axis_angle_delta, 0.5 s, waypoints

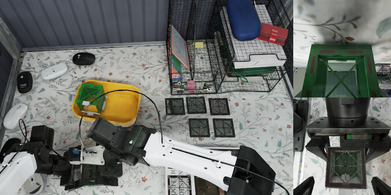R 183 155 123, -6 55 -83, 100 3 -5, 88. L 186 188 61, 0 -72 -70, 100 0 -1, 77. Camera -5 11 864, 49 -1 -87, -5 -100 -1

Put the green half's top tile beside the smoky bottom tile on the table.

right position: 0.5 1.4 -0.3; rotation: 0.74 -0.61 -0.28 4.2; gripper: 8.9
left position: -0.3 0.7 -0.7; rotation: 0.99 0.10 -0.13 3.1; gripper: 3.5
